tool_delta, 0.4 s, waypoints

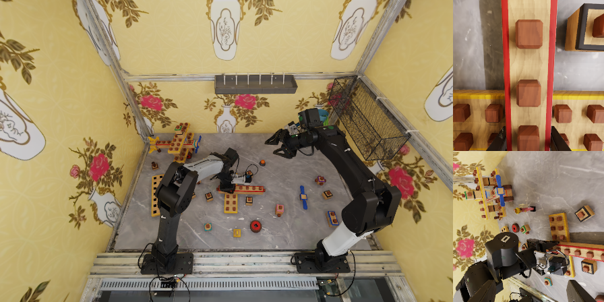R 182 595 522, -67 65 34, 63 75 -20, 59. L 12 840 463, 25 97 -1, -4 0 -100, 31. Camera 882, -1 76 65, 100 2 0

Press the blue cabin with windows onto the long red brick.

R501501498499501500499 L501498499500500500517
